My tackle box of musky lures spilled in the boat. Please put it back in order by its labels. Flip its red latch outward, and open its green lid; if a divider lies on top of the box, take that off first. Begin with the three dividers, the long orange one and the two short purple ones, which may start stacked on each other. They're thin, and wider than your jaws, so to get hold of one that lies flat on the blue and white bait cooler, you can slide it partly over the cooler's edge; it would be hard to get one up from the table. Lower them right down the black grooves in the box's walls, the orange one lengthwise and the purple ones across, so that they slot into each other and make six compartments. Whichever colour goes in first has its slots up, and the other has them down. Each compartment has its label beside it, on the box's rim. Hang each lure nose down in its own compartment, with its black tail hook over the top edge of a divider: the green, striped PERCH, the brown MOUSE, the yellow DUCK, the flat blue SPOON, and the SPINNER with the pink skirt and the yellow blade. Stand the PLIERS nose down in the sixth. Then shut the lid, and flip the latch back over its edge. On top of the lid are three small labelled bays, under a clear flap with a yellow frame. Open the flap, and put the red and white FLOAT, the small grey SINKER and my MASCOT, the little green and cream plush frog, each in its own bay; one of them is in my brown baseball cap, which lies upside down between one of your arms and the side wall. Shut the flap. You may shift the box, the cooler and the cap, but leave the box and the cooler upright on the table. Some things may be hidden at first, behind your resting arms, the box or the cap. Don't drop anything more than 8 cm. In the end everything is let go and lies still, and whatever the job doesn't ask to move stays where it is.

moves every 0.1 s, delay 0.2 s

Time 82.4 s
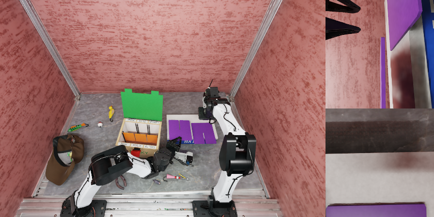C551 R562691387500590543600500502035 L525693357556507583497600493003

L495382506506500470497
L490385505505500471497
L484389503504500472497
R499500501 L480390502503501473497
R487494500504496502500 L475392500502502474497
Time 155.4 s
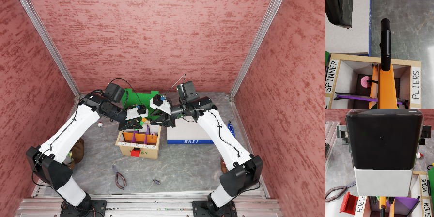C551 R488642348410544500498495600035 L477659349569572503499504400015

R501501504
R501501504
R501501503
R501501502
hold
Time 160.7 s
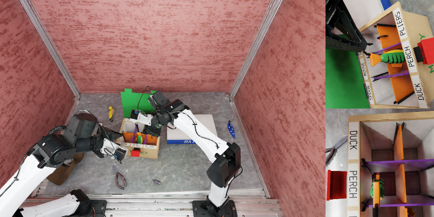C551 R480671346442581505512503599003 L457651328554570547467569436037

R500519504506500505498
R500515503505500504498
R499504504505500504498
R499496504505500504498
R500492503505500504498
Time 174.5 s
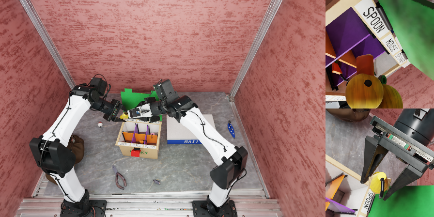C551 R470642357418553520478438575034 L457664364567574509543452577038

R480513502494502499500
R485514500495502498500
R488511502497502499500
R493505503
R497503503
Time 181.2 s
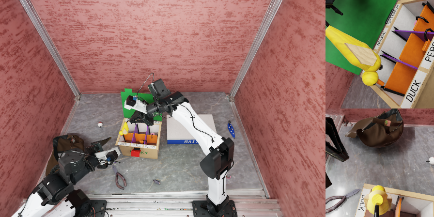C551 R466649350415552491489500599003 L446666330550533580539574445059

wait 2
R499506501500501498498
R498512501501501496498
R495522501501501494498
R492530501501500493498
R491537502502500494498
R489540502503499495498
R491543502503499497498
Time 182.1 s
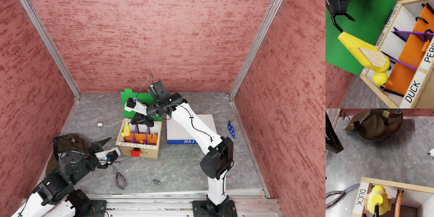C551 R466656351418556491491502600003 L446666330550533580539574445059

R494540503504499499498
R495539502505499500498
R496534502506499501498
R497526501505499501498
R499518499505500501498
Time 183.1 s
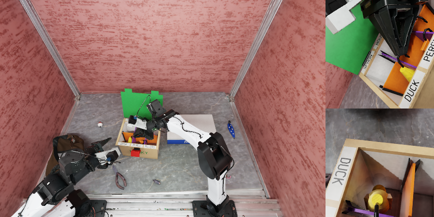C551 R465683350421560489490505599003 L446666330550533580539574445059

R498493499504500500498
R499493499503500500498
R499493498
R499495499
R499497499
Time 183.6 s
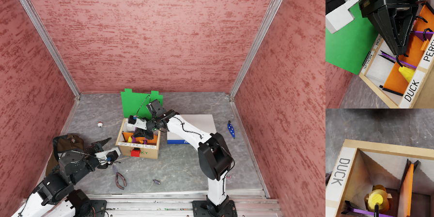C551 R465681350421560491491502600003 L446666330550533580539574445059

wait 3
R499501500
R498503500501500501498
R498508500
R498513500501501500498
R499517499
R499518499500503500498
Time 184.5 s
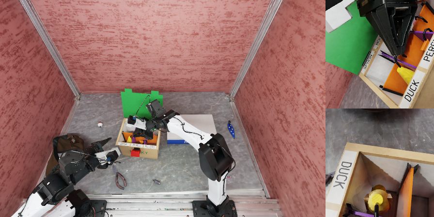C551 R465682350421560492490501599003 L446666330550533580539574445059

R499515500
R499512500499503500498
R499505502
R499502502
R500503501
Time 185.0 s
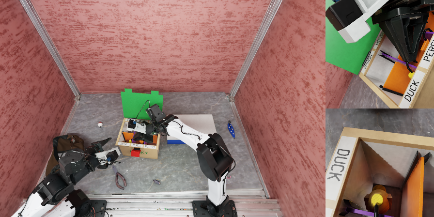C551 R464687349421561493491500600003 L446666330550533580539574445059

R500503500
R501503500
R501503500
R501503500
hold
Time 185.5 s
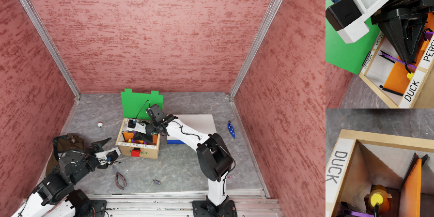C551 R464687349421561493492501600003 L446666330550533580539574445059

hold
hold
hold
hold
hold
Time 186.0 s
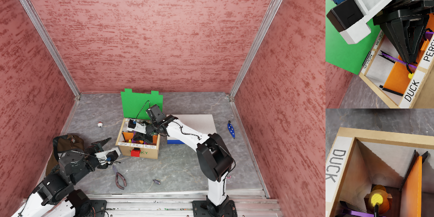C551 R464688349421561493493501600003 L446666330550533580539574445059

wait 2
R501500500500500500520 L501508498490498497495
R501500499500500500520 L502516496481495494495
R503493499499500499515 L504525493466488487490
R505487498 L506527490456481481490
R507476499 L505527487450472478493
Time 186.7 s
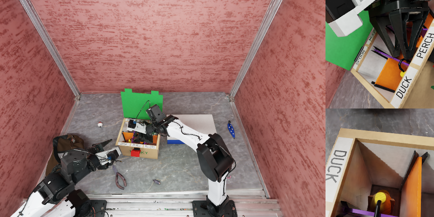C551 R465687349421560494493501600022 L447671329549543576543563436052

R508463501 L502529484448466478500
R507461502 L497529481448459480500
R507466502501499500500 L494528479449454483500
R508482501 L492524476452450488500
R507495500 L490522474454447492500
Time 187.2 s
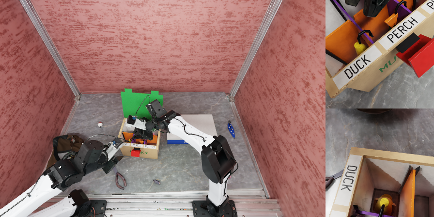C551 R465676349420560494493499600022 L449683324538574555577507436045

R505500499 L487519472458443496500
R504499500 L484517471460440501500
R503498501 L483512470466438506500
R502498501 L482508470469436510500
R501497502 L483505474476444511500
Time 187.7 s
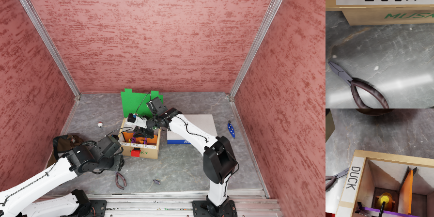C551 R466675348421561494493501600022 L449690315515595526599484499045

R500498501 L483502479482451512500
L485500485489467509500
R500502499 L488498489493480507500
R499502499 L489498491495490505500
R499502500 L491497493496495504500
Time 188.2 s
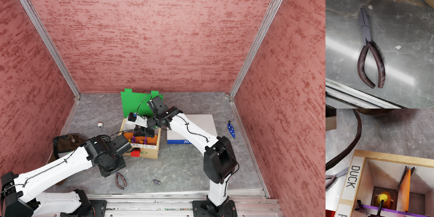C551 R467674349421561494492500600022 L447692310499599510586496551045

R499502501 L493497494496497504500
R499502501 L493497494497498504500
R499502501 L494498495497499504500
R500503501 L495500496498499503500
R500503501 L497500498
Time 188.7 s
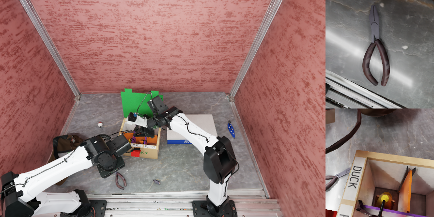C551 R467673349421561493492500600022 L446691309496600508584499555045

R500503501
R500503501
R500502500
hold
hold
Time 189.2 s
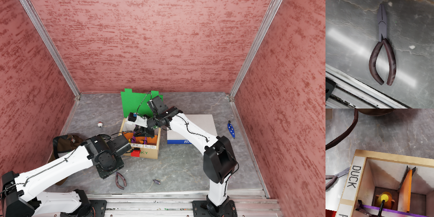C551 R467674349421561493492501600022 L445691308494600506583501555045

hold
L499508509506500503500
L497515517512500507500
L491528525519500513500
L486538529525499517500
L483538532529498518500
L484534534533498516500
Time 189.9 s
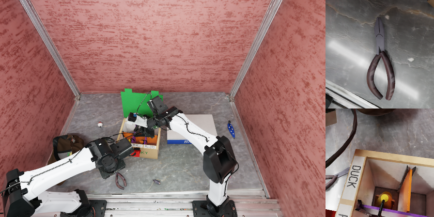C551 R467674349421561493492501600022 L443698311484597518584504554045

L487527530530498511500
L490523524525498508500
L495519518518498504500
L498518513512499501500
L499520509508499500500
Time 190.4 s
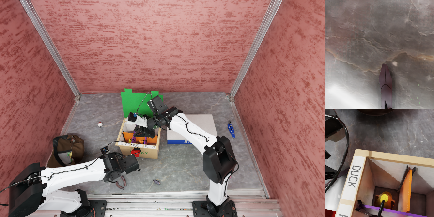C551 R467674349421561493492501600022 L438711318468584543584504554045

L500522507506499499500
L499524505504500500500
L497525503504500500500
L497519502503500500500
L497514502
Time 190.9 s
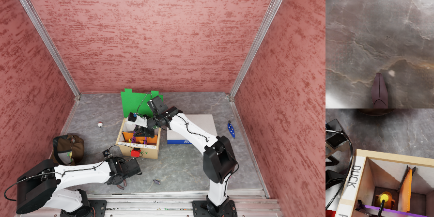C551 R467674349421561493492501600022 L438720319467582546583502555045

L498507503
L496505502
L494503501
L493503500502500503500
L493503500501500503500
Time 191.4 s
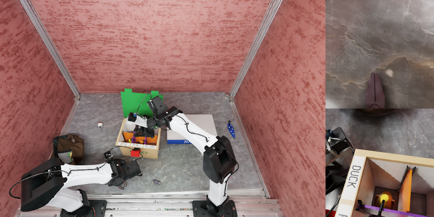C551 R467674349421561493492501600022 L439723320469582547583500555045

L493503500501500503500
L494502500
L496502500
L497502499
L498502499
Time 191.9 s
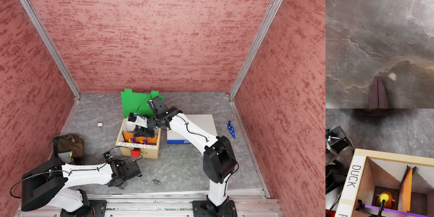C551 R467674349421561493492501600022 L438723320467581549583500555045

L499502499
L499502498
L500502498
L500501498
L500501498
L500501498
L500501498
L500501498
L500501498
R500500500500500500540 L500501498499500500460
R500500500500500500540 L500501498499500500460
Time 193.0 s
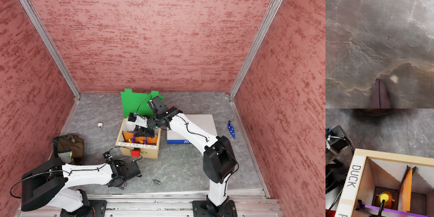C551 R467674349421561493492501600022 L437723320467580549583501555045

R500500500500500501522 L503501501500500498476
L504501501500500498479
L504501501500500498479
R499497500 L504501501500500498479
R499497500 L503501502
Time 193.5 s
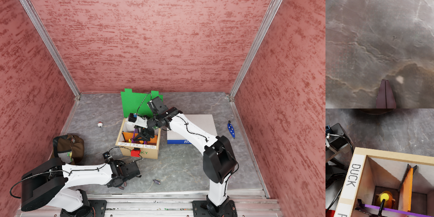C551 R467675349421561493492501600061 L436723320465580549583503555021

R500497500 L502494500500500499490
R500497500 L500488499499500500490
R500498500 L503473499500498497490
L504459499500496494490
R502488497506498499500 L511440501503489482490
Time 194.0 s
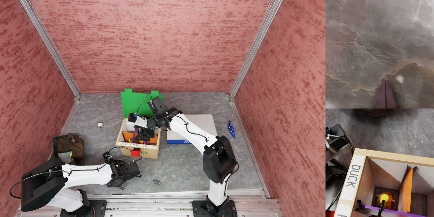C551 R467675349421561493491501600061 L437722319467582547583503555021

R504478493513495499500 L514428503505482472490
R509458484527490498500 L513421502504477465490
R514441477539486498500 L511420500501475462490
R520434469547483496500 L512421500496478463490
R524437464551482493500 L515423501492483465490
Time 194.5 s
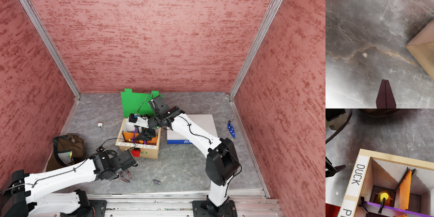C551 R469666346421561498485484598061 L447698320494589545566470568021

R533452463553483488500 L522428510490493472490
R538466464554484483500 L528433517490502478490
R537485464553482479500 L526450522492509488490
R534502464552481474500 L521463522495513495490
R509525469542476473500 L510478511499511499490
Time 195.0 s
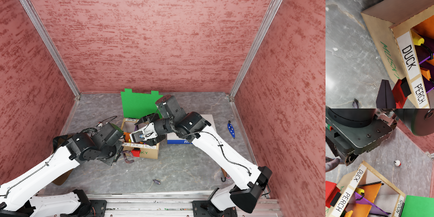C551 R479638327420557519464429561061 L457672327522591535544459580021

R486538474534473472500 L502484503501508500490
R473542486523477477500 L496487499503504500490
R471541493515482481500 L495486501504502500490
R483527500510490487500 L495485504505500499490
R492515503507495492500 L495485505506499499490
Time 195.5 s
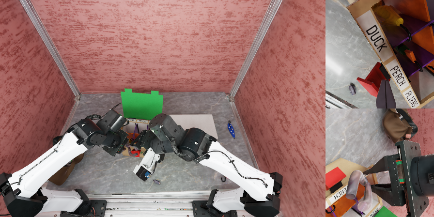C551 R475646313428568517434426515061 L460670328526593526552464578021

R497506504506498495500 L496486504505499499490
R499504503504499496500 L497489503505499499490
R499504504504500497500 L497492502503499500490
R498504503503500497500 L497496501
R498504503503500497500 L499499501
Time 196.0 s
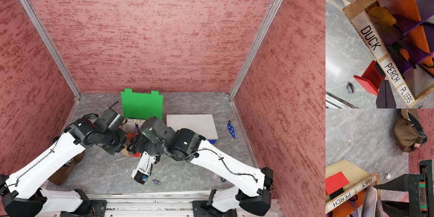C551 R473649313430570516430429509061 L459667329527592530551460576021

R498503502
hold
hold
hold
hold
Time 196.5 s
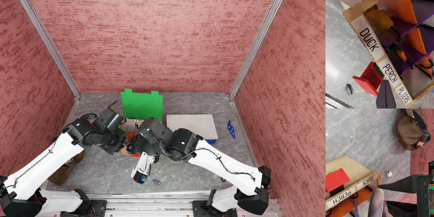C551 R473650314432571518428431507061 L459666330526591531551460576021

hold
R498501500
R495502502
R490507504
R486510506
R484512507
R483513508
R485512507
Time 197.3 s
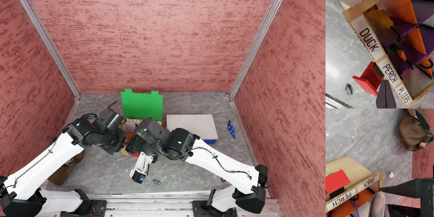C551 R471653315434573518427432507061 L459666330526591531551460576021

R488513505
R492512503
R495509502
R496507502
R497507502
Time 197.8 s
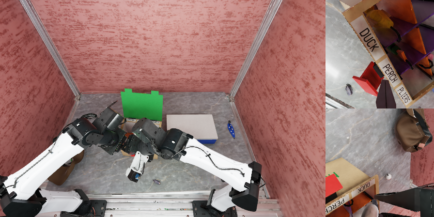C551 R467655317432571518428431507061 L459666330526591531551460576021

R497507501
R497508501
R498507501
R499505501
R499502501
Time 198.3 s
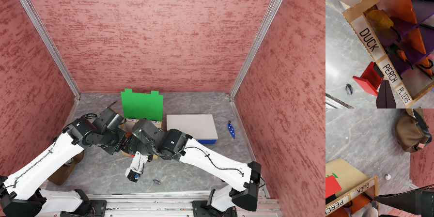C551 R467656317432571518428431506061 L459666330526591531551460576021

hold
R500500500499501500460
R501500500499501500460
R501500500499501500460
R501500500499501500478
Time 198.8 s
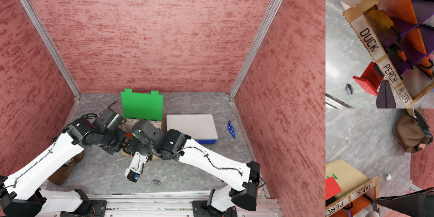C551 R466656317432571518429430507023 L459666330526591531551460576021

R501500500500500500490
R500499500500500501492
R500499500500500501492
R500499500500500501492
hold
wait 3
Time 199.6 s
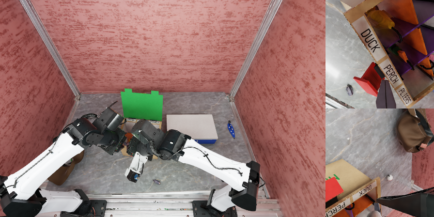C551 R466657317433572518428431507009 L459667330526592531551460576021

hold
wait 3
L498497499500500500522
L496495496499500501522
L492479493501502500519
R499496500 L486465490503505500500
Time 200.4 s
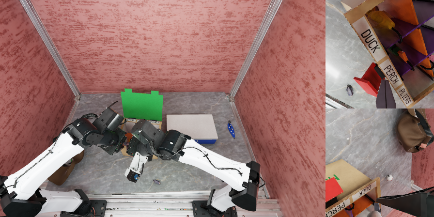C551 R466658317433572518428431508009 L459666329527591530551460576041

R499495500 L478468496511514500500
R500496499500499500493 L469479502517524503500
R501496500493504499493 L463493505525532508500
R503497501485508498493 L465499509531539512500
R506491512473520500493 L469502511536542517500
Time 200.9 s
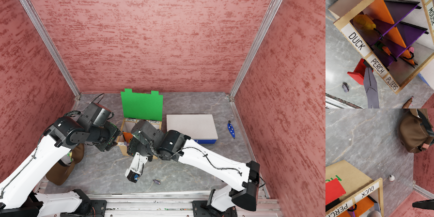C551 R467658317434573517428432509009 L451656331534585540558447562042

R510488523464530500493 L472499513541543520500
R519485533459539502493 L474497513544542525500
R525485533457543503493 L474496512547541529500
R531487531455544504493 L473496511548539534500
R531489530454545504493 L473497510549536539500
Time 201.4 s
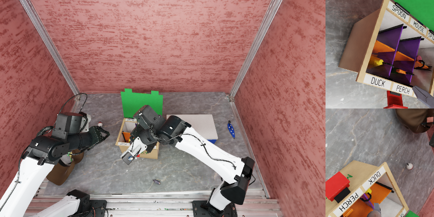C551 R471651329436576515443441557009 L435659334538571560585448507042

R529495529453544504493 L479497507542531537500
R526501527451544504493 L484497505535526534500
R519508520457536503493 L493493504524518524500
R512511515463529503493 L499495504515512516500
R505509503474517502493 L502495503509508509500
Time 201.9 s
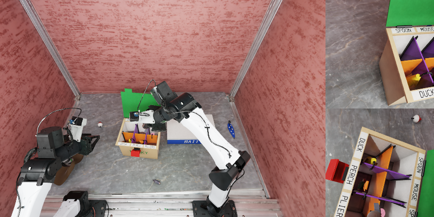C551 R484647346439578514494478597009 L424660336534553577593490465042

R500505496483509502493 L502497502506505505500
R499501493490504501493 L501499500504504503500
R498499494494501501493 L502500500503503502500
R498499495495500501493 L501499500502502501500
R497500496496499501493
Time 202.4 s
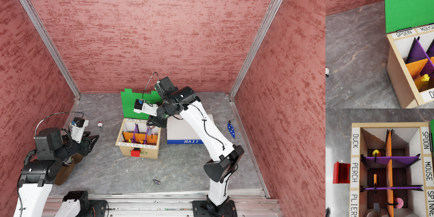C551 R486650347440580509511497599009 L425659337536551578591499459042

R498502497497499501493
R498503498
R499502499
R500502500
R500502500
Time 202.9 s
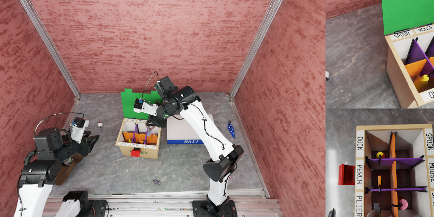C551 R485649346439579506510500599009 L425659337536550579591501458042

hold
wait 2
R500505505501507498493
R500508509502515495493
R500514511502527492493
R501513511503537490493
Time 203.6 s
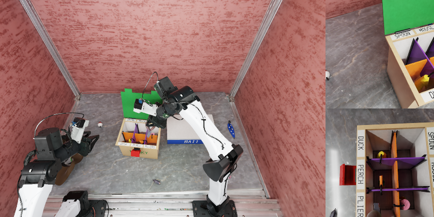C551 R485652347441581506515503599009 L425659337536550579591501458042

R500510511504543490493
R502506514506548491493
R501509518507544495493
R501515518507538497493
R503523517507527499493
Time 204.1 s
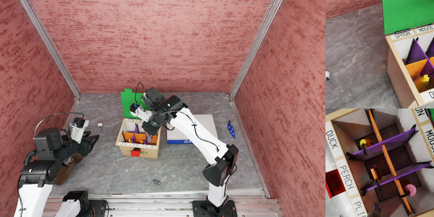C551 R482662347461589523554501584009 L425659337536550579591501458042

R503525515508517501493
R503524513509510502493
R501520512510506504493
R498512512511504505493
R497507512512503505493
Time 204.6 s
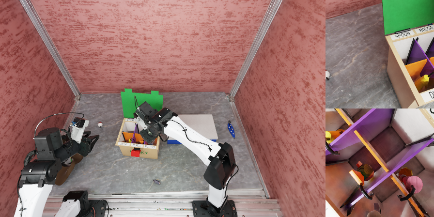C551 R484681347472593526569500572009 L425659337536550579591501458042

R497504512512503505493
R497504512511503504493
R498501510510502503493
R498498510509502502493
R499493508509502502493
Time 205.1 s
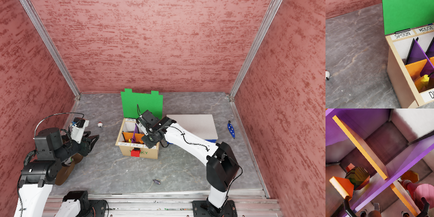C551 R485691348471591528570500571009 L425659337536550579591501458042

R501491506508502501493
R502491504507502500493
R503490503506502500493
R503490503506502500493
R503490503506502500493
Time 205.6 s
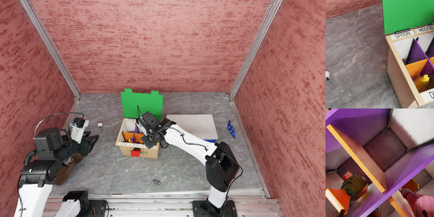C551 R484692349470590531570500571009 L425659337536550579591501458042

R502490503505501500493
R501492503504501500493
R501495504503501500493
R500497503
R499498502
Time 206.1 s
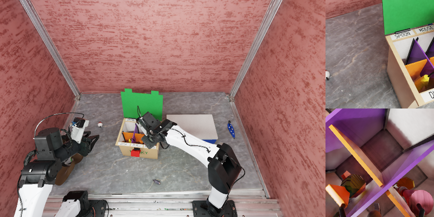C551 R485690349471589535571496570009 L425659337536550579591501458042

R499498501
R499498501
R499498500
R499499500
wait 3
R500499499500500500514
R500498499499500500512
R502488497499500500510
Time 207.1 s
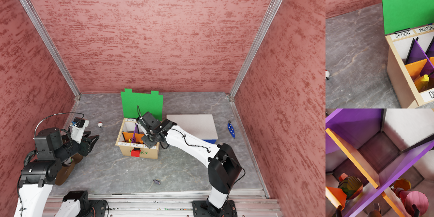C551 R485689350471589536571495570010 L425659337536550579591500458042

R505480495498500498500
R509470495497500498500
R514465495497501497500
R535478502495504494500
R555494509493507491500
